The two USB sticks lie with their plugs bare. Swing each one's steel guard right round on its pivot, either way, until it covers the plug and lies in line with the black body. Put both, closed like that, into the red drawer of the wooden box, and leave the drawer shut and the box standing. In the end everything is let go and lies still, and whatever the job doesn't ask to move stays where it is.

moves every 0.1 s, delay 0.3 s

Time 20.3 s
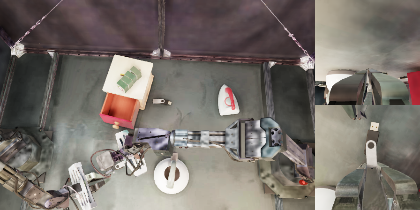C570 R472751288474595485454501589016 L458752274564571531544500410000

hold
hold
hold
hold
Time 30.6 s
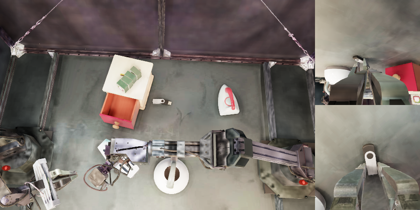C570 R467761287495600493425500566018 L433743276564571531544499410000

R500480503500499501490
R500461505501498501490
R499446514503492504490
R497441522506487508490
R496441529507486509490
R498443532507486509490
R499450536507487508490
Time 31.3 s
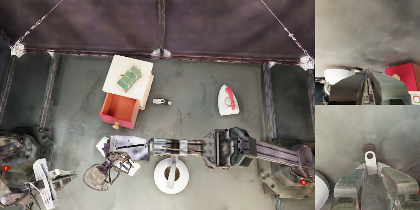C570 R467749288494600495421498561018 L433743276564571531544499410000

R498455538507487508490
R497472547506490507490
R497485555504492506490
R497495562504493505490
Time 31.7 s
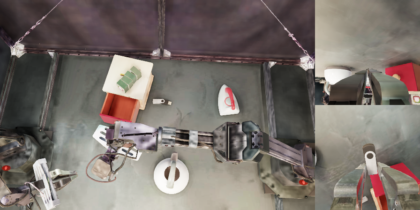C570 R467732297485599501411486544018 L433743276564571531544499410000

R497499564504494505490
R497504563503494505490
R496509561503493504490
R497511541502496502490
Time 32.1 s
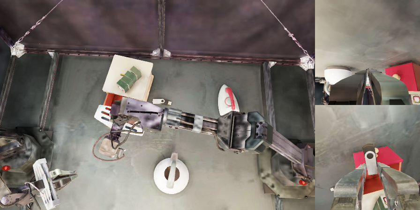C570 R467726315479598505407478531018 L433743276564571531544499410000

R498509520
R498507506
R497507500
R498507500
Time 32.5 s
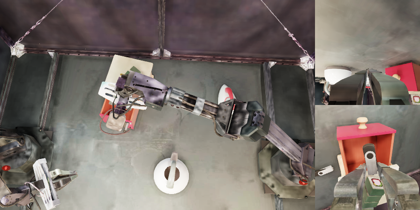C570 R467726332474596507407473524018 L433743276564571531544499410000

R497507500
R498507500
R499503500
hold
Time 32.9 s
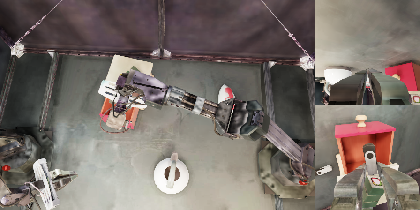C570 R467727333474596507407473524018 L433743276564571531544499410000

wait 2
R499506504500501501490
R498511507500501502490
R496523508
R495531507
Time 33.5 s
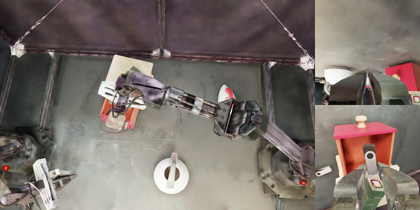C570 R466728333473596507407473524018 L433743276564571531544499410000

R494539507
R494540506
R494540507
R492539506
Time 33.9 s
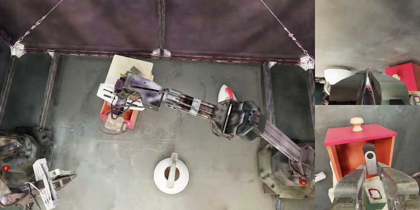C570 R463735334471595507407470523018 L433743276564571531544499410000

R493529506
R494520505
R497508504
R499503504
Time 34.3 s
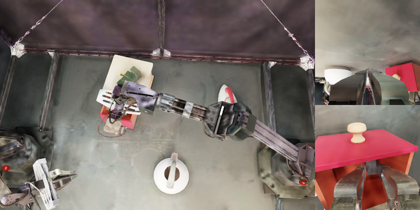C570 R461749335473596506407472524018 L433743276564571531544499410000

R500499504
R500498503
R501499503
R501499504
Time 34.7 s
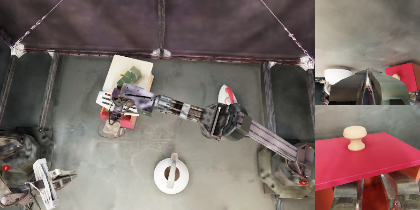C570 R459753335473596506407472524018 L433743276564571531544499410000

R501499503
R501499503
R501499503
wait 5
R500499499500500500514
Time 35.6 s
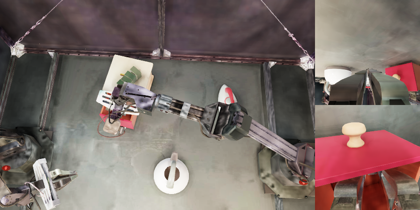C570 R460753336472596506407472524018 L433743276564571531544499410000

R500499500500500500508
hold
hold
hold
hold
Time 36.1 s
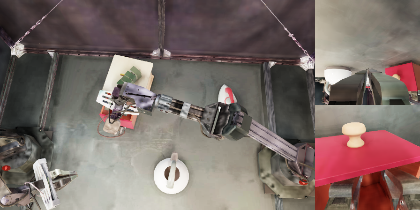C570 R460753336472596506407472524026 L433743276564571531544499410000

hold
R506478499
R512456496
R517439495
R518434496
R520436496
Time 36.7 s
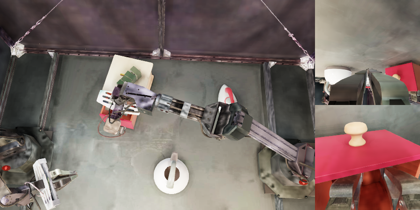C570 R461750336473596506407472524026 L433743276564571531544499410000

R520437496
R527448495498507501500
R533457493496514502500
R543480496492527503510
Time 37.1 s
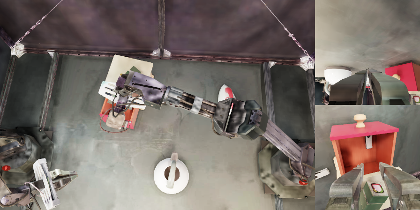C570 R467729334473596506407472524026 L433743276564571531544499410000

R550501500489537503510
R553513504487542504506
R553518506487543504500
R548524507487542504500
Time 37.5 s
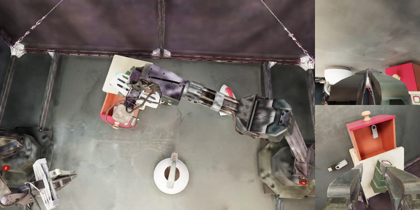C570 R479716332471596506416472547032 L433743276564571531544499410000

R543530507487540503500
R535539511488536502500
R529545513489532502500
R524552517490530502500
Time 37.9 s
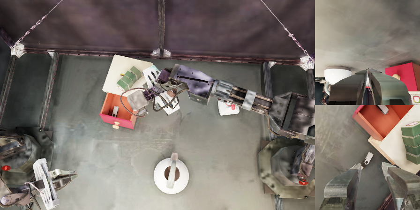C570 R496721334469595507455478587035 L433743276564571531544499410000

R520555518490530502500
R518558518490530502500
R519564518489530500500
R514546511492519499500
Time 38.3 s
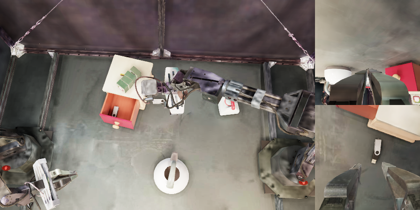C570 R505734340467594508495489599035 L433743276564571531544499410000

R509528503496508498500
R505516498498502498500
R504514496
R504513495
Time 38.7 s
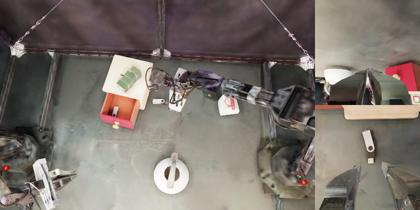C570 R510748346467594510525499597035 L433743276564571531544499410000

R504513495498500498500
R503510497
R501506498
R501503499
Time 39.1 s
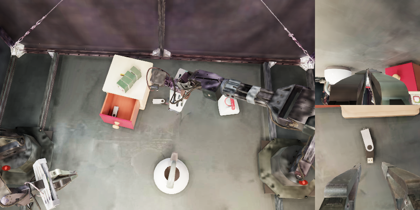C570 R511749346467594509526500597035 L433743276564571531544499410000

hold
hold
hold
hold
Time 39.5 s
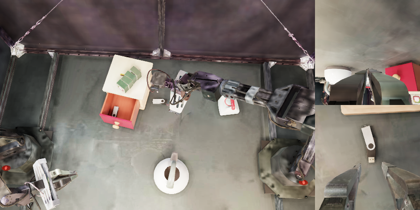C570 R511751345468594508526501596035 L433743276564571531544499410000

R501514501500499499495
R503527501500499499495
R503525501
R502515501
R501506501
R501502501
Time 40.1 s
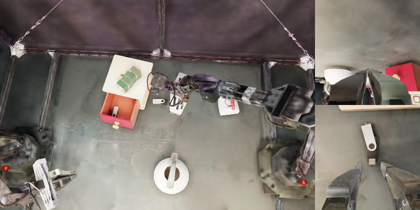C570 R511757345469595508525500597031 L433743276564571531544499410000

hold
hold
hold
hold
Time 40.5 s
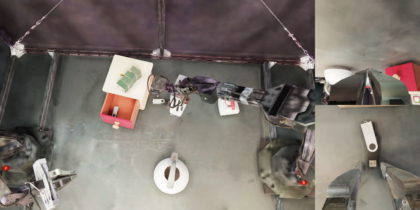C570 R512760345469595508525500597031 L433743276564571531544499410000

R500500501500500500469
R500500501501500500469
R500500501501500500484
R501500501500500500489
R500499500500500501490
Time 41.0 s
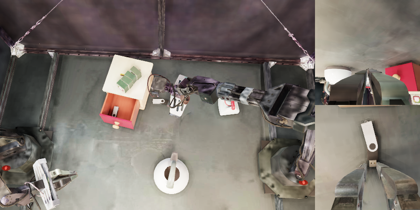C570 R512760345469595508525500597014 L433743276564571531544499410000

R500499500500500500489
hold
hold
R500484500
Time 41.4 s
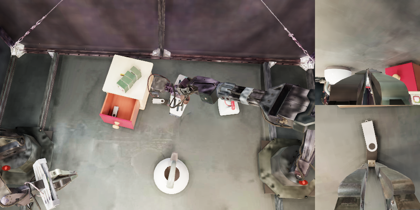C570 R512760345468595508525500597011 L433743276564571531544499410000

R500469500
R498462484500492501490
R496462470501485503490
R492470459501483503490
R489479453500484502490
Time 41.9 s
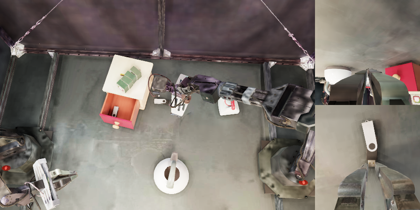C570 R513756344471595506523501597011 L433743276564571531544499410000

R485483455500485501490
R482484458500486501490
R478485461500488501490
R471483463501488502490
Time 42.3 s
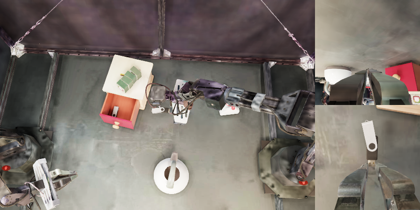C570 R511747332468595501505500600011 L433743276564571531544499410000

R467484465501489502490
R465488466500489502490
R464494467500490501490
R463496469500490501490
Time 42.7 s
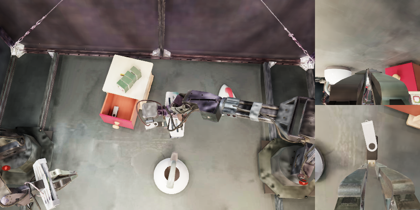C570 R504743319469595497490500600011 L433743276564571531544499410000

R462500468500490501490
R462502468500491501490
R462507468500491501490 L515506511500502499500
R462510467500491501490 L530513522500505499500
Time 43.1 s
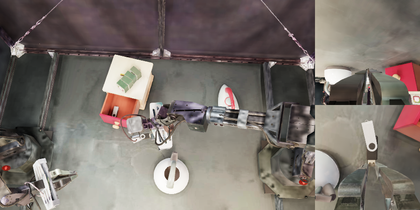C570 R493742308469595493478500598011 L433743276564571531544499410000

R463516466500491501490 L539519533500504500500
R464519465500491502490 L540521534501505500500
R476512476500494502490 L535518526501504501500
R486503486500497502490 L531515520501503501500
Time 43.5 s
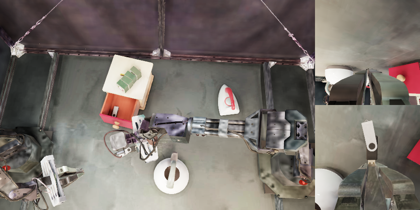C570 R481746298471595489468501595011 L440746280566570528541498409000

R492496495 L519508510
R494494498 L511502504
R494494498 L505499500
R494494498 L503498500
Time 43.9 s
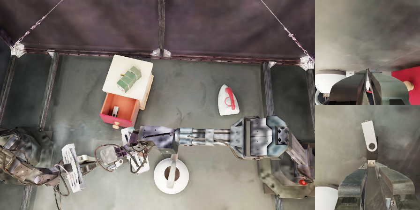C570 R475752291472595488462501593011 L452752289566570526537500407000

R496495499 L502498501
R498497499 L502498501
R499499499 L502498501
R499498499 L502498501
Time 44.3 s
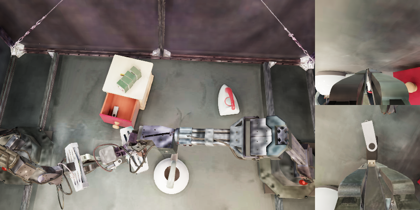C570 R473751291471595488462500593011 L453753289566570525535500406000

R499498499
hold
hold
hold
